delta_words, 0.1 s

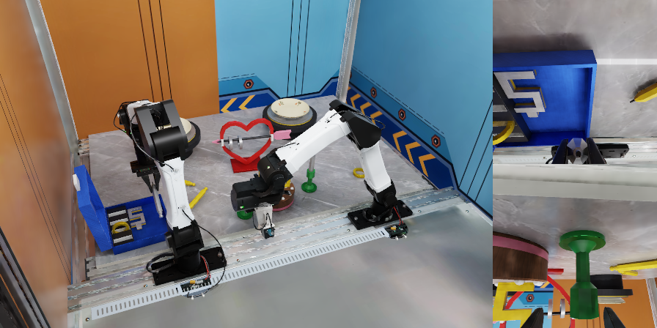R 15 843 937, -27 71 65, -93 0 -38, 50. L -282 827 974, 12 97 -23, 94 -3 35, 16. Camera 920, 0 60 80, 100 0 0

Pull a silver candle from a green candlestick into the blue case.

R left 5 up 22 near 7 tipnear 2 tipleft 4 open 1 L down 23 near 19 tipnear 5 ccw 2 close 16
